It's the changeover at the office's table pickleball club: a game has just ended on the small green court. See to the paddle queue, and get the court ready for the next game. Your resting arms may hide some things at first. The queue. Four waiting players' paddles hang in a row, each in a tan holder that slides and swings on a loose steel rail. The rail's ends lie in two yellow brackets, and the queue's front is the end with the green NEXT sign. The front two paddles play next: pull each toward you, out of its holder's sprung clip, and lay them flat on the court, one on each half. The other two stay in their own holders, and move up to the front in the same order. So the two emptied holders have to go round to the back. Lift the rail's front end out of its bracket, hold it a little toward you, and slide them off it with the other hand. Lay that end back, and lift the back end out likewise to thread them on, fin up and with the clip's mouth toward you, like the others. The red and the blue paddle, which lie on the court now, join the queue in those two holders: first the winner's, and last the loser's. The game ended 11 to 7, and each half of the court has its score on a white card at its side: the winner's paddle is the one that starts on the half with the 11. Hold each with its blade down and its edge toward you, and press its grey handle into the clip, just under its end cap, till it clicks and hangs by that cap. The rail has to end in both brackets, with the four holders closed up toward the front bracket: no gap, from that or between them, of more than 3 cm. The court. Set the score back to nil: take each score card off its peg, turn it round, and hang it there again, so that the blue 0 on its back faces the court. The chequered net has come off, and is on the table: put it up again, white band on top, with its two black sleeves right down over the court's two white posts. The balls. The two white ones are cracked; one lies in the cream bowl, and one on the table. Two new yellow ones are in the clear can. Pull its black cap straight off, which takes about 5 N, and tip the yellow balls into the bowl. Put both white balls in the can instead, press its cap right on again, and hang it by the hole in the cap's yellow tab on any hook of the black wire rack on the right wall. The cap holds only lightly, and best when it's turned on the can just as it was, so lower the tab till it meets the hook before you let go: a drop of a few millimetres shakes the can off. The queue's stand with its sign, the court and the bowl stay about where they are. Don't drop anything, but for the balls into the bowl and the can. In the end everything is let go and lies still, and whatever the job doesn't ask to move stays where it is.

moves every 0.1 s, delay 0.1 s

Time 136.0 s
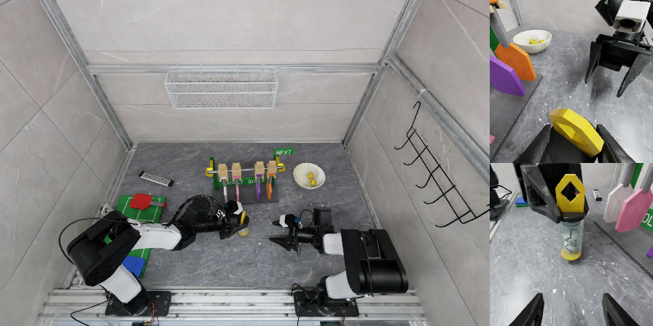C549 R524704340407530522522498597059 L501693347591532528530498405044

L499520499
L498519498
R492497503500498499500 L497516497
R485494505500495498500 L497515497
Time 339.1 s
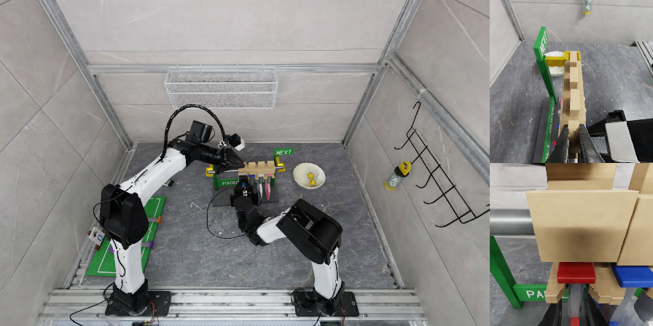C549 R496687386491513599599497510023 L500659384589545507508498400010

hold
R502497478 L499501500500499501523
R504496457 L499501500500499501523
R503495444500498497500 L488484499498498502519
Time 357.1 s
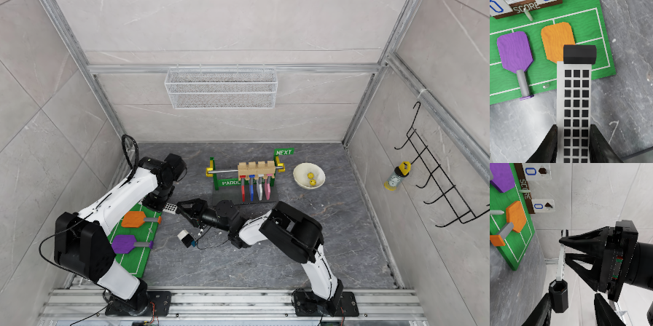C549 R441679352405499532500400497043 L417683358458590513527499596031

R492513501499501497500
R492513501499501497500
R494512500499501497500
R497510500
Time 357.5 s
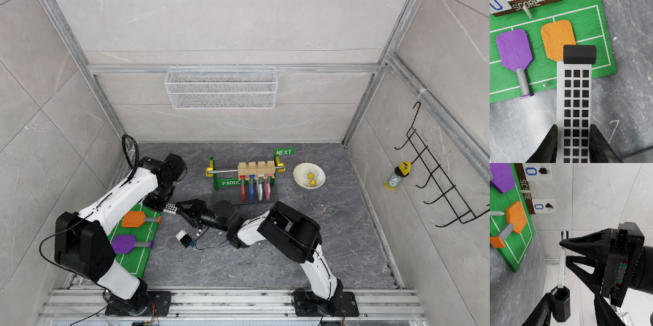C549 R439680352405500532499400497043 L418684357458590512527500596031

R499506501
R500502501
hold
hold
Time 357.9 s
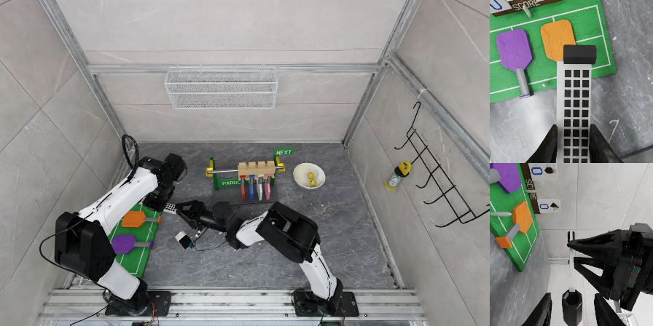C549 R439682352406502533497400498043 L418684358459590512527499596031

hold
R500500500500500500460
R500500500500500500460
R500500500500500500477
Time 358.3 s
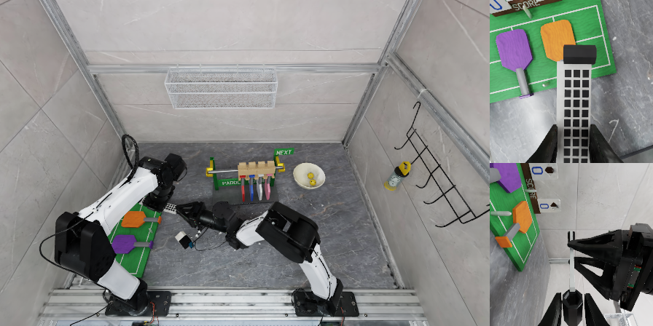C549 R439683352406502533497400498020 L418684358459590512527499596031

R500500500500500500484
R500500500500500500484
R500500500500500500484
L499500500500500500530
L499500500500500500530
L499500500500500500526
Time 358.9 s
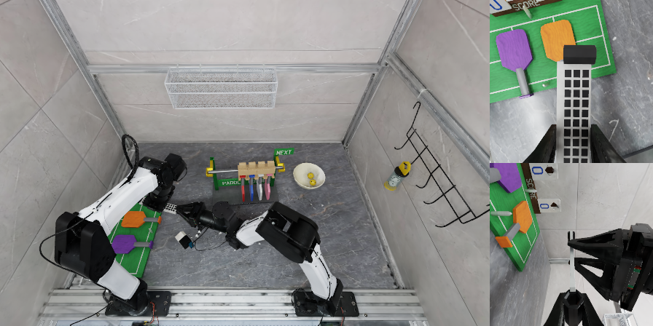C549 R439683352406502533497400498017 L418684358458590512527499596046

hold
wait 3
R500498500479499508490 L501497500
R500498500457499515490 L501494501
R500498500439499521490 L502492501500501501500
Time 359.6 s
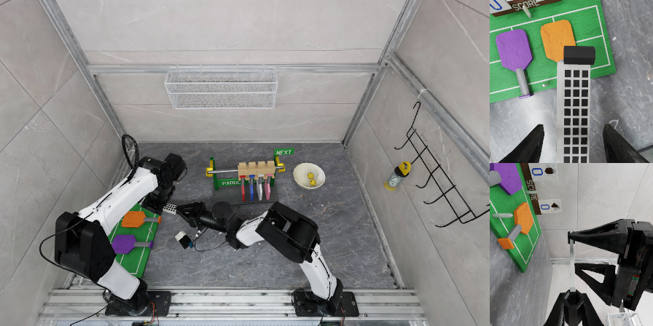C549 R439683352406503533499400506017 L418683358459590513527499596059

R500498500430499524490 L501492500
R500498500425499526490 L500496498
R500497500423499526490 L500499497
R500497500421499527490 L500501497498502502500
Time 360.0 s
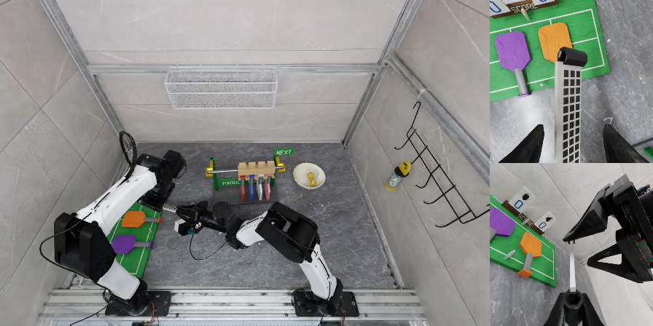C549 R439684352405504532518425563017 L418681359459590514527497596059

R500496500421499527490 L500502497
R500497500442499520490 L500501498
R500497500463499513490 L500501498
R500496500481499508490 L499501498
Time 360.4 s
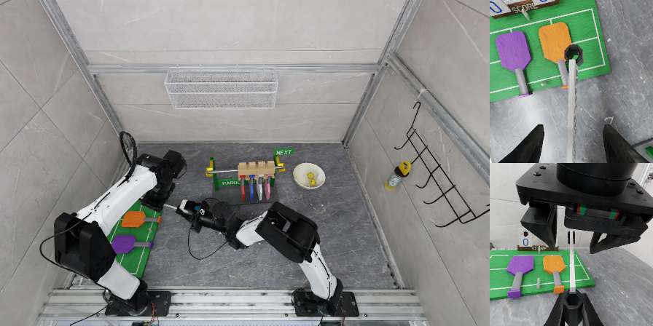C549 R439684352405504531529480593017 L418681359459590514527498596059

R500496500490499505490 L499501498
R500496500494500503490 L499502499
R500496500497500503490 L499502499
R500497500 L499502499
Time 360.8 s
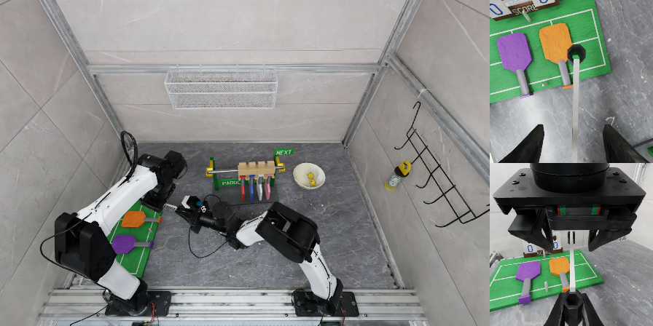C549 R439684352405504530530497595017 L418681358458590514529499596059

R500496500
R500497500
R500497500
R500498500
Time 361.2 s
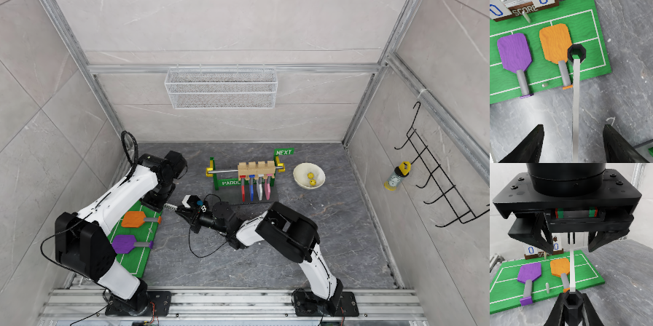C549 R439683352405503530530498595017 L418681358458590514529499596059

hold
hold
hold
hold
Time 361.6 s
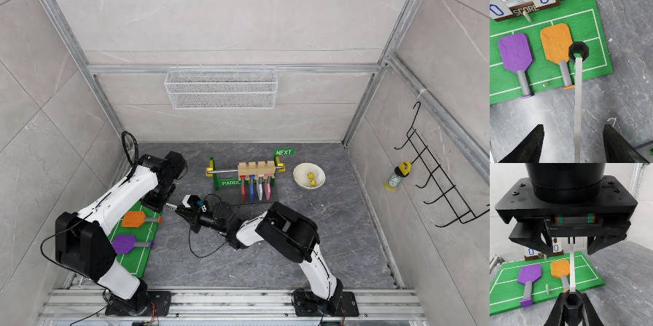C549 R438683352405502530530498595017 L418681358458590513529499596059

hold
L501498501500500499483
L501497502500500499483
L501496503500500499472
L502495504500501499481
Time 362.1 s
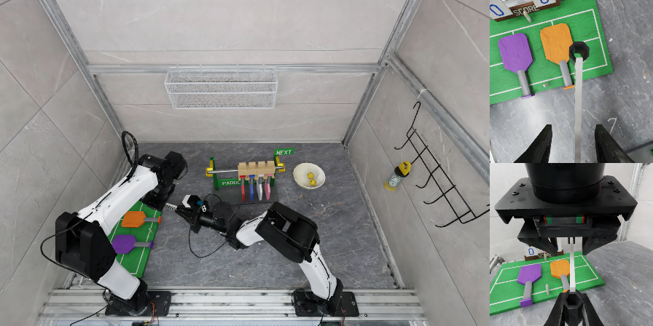C549 R438683352405502530530498595017 L418681358458590513529500596039

L502495504501501499466
L502494504501500499475
L502494504501500499492
L502494502
